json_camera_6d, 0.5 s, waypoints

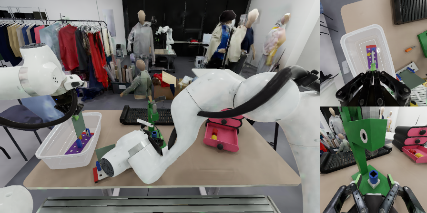R -29 153 780, 43 -15 89, 89 25 -39, 84. L -409 52 698, -2 72 70, 100 6 -4, 2. Camera 589, 2 -86 -50
{"right": {"position": [-0.029, 0.153, 0.780], "rotation": [0.161, -0.957, -0.242, 0.886, 0.248, -0.392], "gripper": 0.084}, "left": {"position": [-0.409, 0.052, 0.698], "rotation": [0.073, -0.696, 0.714, 0.997, 0.062, -0.041], "gripper": 0.002}}

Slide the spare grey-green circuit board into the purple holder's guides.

{"right": {"position": [-0.031, 0.155, 0.780], "rotation": [0.156, -0.959, -0.239, 0.888, 0.242, -0.391], "gripper": 0.084}, "left": {"position": [-0.409, 0.051, 0.699], "rotation": [0.083, -0.691, 0.718, 0.997, 0.064, -0.053], "gripper": 0.000}}
